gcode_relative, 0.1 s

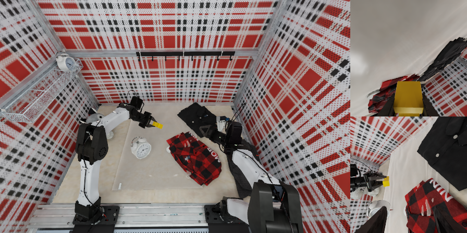R 371 -235 173, 71 56 -43, 8 -67 -74, 63. L 483 69 94, 17 -63 -76, 76 -41 51, 29. Camera -48 -67 793, 65 0 -76, -1 -100 -1

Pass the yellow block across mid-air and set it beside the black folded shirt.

T1 G91 G1 X-0.6 Y5.0 Z4.5 A3.6 B1.9 C1.5 S62.5
T2 G91 G1 X-3.2 Y-10.0 Z6.5 A-2.8 B-2.5 C-1.4 S0.4
